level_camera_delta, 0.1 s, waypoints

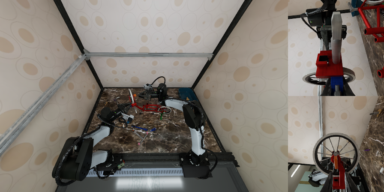R -27 539 461, -99 -2 -11, -3 99 12, 22. L -98 555 385, 76 -3 65, -5 99 10, 13. Camera 793, 1 76 65, 100 -1 0

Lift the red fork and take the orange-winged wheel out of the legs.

R490500500499501500499 L500500500500499501487
